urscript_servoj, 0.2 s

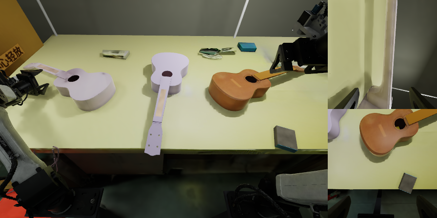R joints -13 77 98 -84 -7 -12, 278 -345 299, 46 1 -89, 2 -100 -1, 94. L joints 43 143 93 27 52 -72, 525 613 59, 95 -19 -24, 24 -3 97, 73. Camera -85 -3 553, 65 1 -76, 2 -100 0
servoj([-0.2309, 1.3517, 1.7046, -1.4585, -0.1188, -0.2156]) # right
rq_move(0) # right
servoj([0.7552, 2.4947, 1.6236, 0.4666, 0.9160, -1.2623]) # left
rq_move(58) # left

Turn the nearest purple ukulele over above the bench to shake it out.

servoj([0.7551, 2.5105, 1.6351, 0.4850, 0.9279, -1.2632]) # left
rq_move(59) # left
